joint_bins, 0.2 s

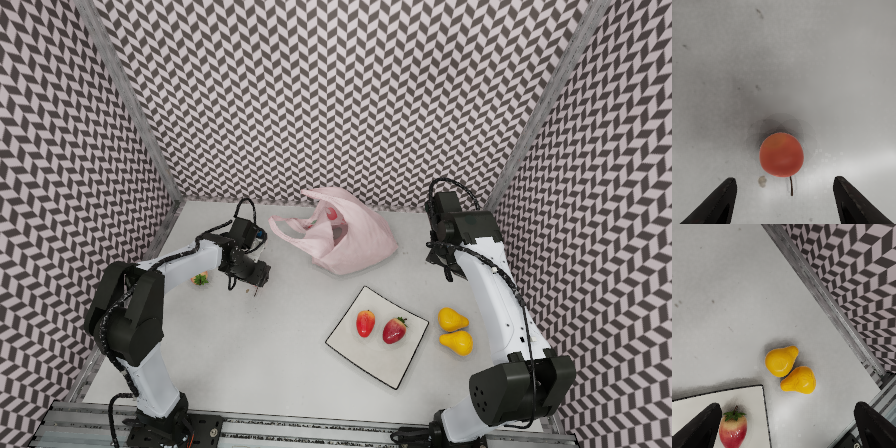R joints 10 90 98 -84 30 41, 316 -336 262, 29 -46 -84, -61 -77 21, 91. L joints -15 104 70 -36 0 1, 389 198 60, 32 -10 -94, -28 -96 0, 66. Camera -116 -48 881, 66 2 -75, 5 -100 2

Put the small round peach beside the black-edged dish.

128 128 128 128 128 128 255 128 136 123 140 129 128 183
